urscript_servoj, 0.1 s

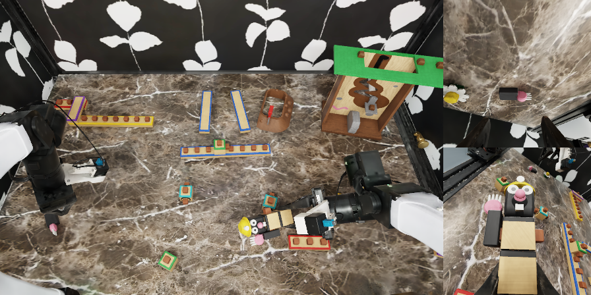R joints 8 78 33 -29 -62 -101, 202 -127 109, 1 90 -44, 89 20 42, 31. L joints 9 93 65 -68 -14 66, 243 383 93, -15 22 -96, -85 -53 1, 56. Camera 1 5 712, 53 1 -85, 0 -100 -1
servoj([0.1330, 1.3634, 0.5778, -0.5136, -1.0865, -1.7590]) # right
rq_move(169) # right
servoj([0.1601, 1.6267, 1.1387, -1.1915, -0.2466, 1.1561]) # left
rq_move(99) # left

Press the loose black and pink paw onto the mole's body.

servoj([0.1270, 1.3795, 0.5863, -0.5180, -1.0157, -1.7725]) # right
rq_move(255) # right
servoj([0.1901, 1.5841, 1.0917, -1.1900, -0.3335, 1.2321]) # left
rq_move(96) # left
